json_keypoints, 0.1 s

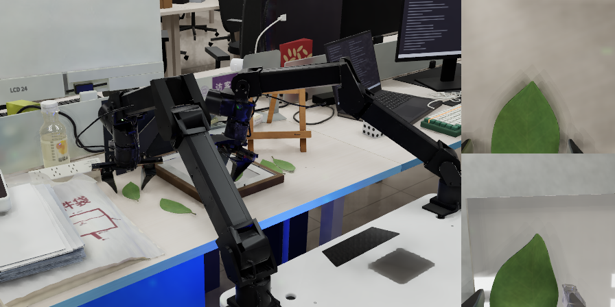R 402 51 33, 1 26 -96, 100 -1 0, 49. L 529 259 13, 25 -10 -96, -38 -93 0, 59. Camera -610 830 627, 73 -57 -39, -62 -79 0
{"right": {"points": [401.8, 18.9, 148.4, 367.9, 50.9, 32.6, 437.1, 50.4, 32.8]}, "left": {"points": [499.1, 271.5, 128.4, 513.9, 222.6, 12.8, 543.7, 296.2, 12.7]}}

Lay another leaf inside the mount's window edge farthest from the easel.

{"right": {"points": [397.1, 12.6, 173.4, 365.8, 46.7, 57.6, 433.9, 42.4, 58.0]}, "left": {"points": [499.2, 270.6, 121.4, 515.4, 227.3, 5.7, 540.6, 289.3, 5.4]}}
